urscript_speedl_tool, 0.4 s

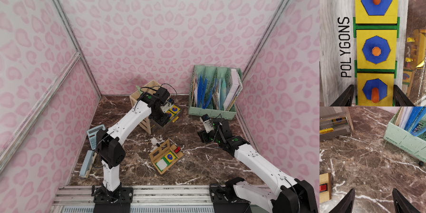R 252 734 418, -24 71 67, 91 -7 40, 63. L 3 674 458, 21 95 22, 73 0 -68, 61. Camera 887, -1 77 64, 100 1 0

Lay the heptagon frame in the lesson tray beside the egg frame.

speedl(in_tool([0.000, 0.000, 0.000, 0.00, 0.00, 0.00]), a=5) # right
rq_move(85) # right
speedl(in_tool([-0.001, 0.000, -0.001, 0.00, 0.00, 0.00]), a=5) # left
rq_move(90) # left
